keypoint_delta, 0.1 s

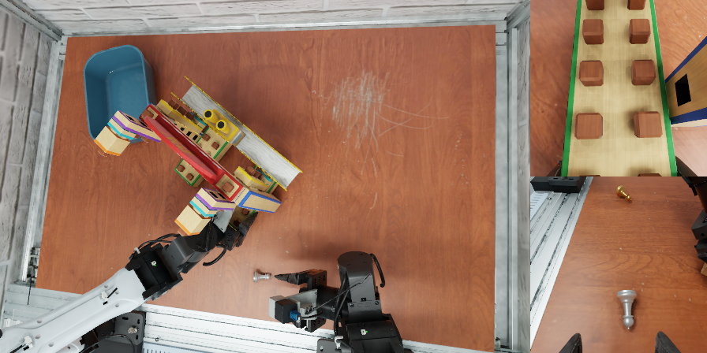R -72 629 -177, -89 45 3, 4 1 100, 51. L -165 664 -5, 46 71 53, 80 -7 -60, 63. Camera 696, -16 98 10, 99 17 0

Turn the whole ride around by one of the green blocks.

R500500500499501495500501504 L519487509456487561514480501
